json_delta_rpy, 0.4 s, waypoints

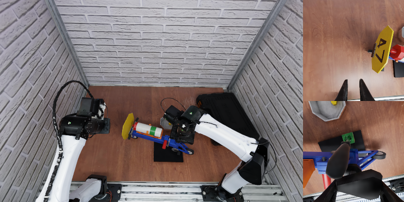R 215 -92 180, 14 -5 -99, -29 -96 1, 63. L 238 284 258, 50 -4 -87, -2 -100 4, 17. Camera -115 66 891, 63 -1 -78, 1 -100 2

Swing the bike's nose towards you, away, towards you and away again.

{"right": {"position": {"x": 2.4, "y": -0.7, "z": -0.3}, "rotation": {"roll": 0.0, "pitch": -0.6, "yaw": -0.6}, "grip": 0.85}, "left": {"position": {"x": -0.3, "y": -0.5, "z": 0.5}, "rotation": {"roll": 0.1, "pitch": 0.2, "yaw": -0.3}}}
